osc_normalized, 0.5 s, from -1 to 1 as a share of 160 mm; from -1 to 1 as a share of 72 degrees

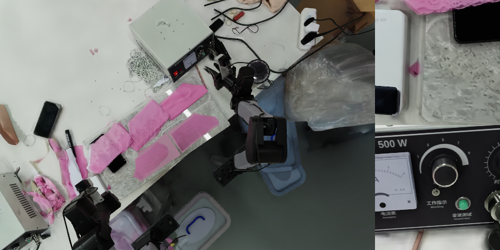R 389 -428 95, 93 -2 -37, -4 -100 -4, 31. L 256 221 167, 36 2 -93, -6 -100 -4, 22. Camera 193 -113 937, 9 -8 -99, -65 -76 0

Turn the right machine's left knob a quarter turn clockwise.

[0.094, -0.032, -0.021, -0.001, -0.010, -0.007, 0.32, 0.015, 0.116, 0.040, -0.003, 0.001, -0.001, 0.49]
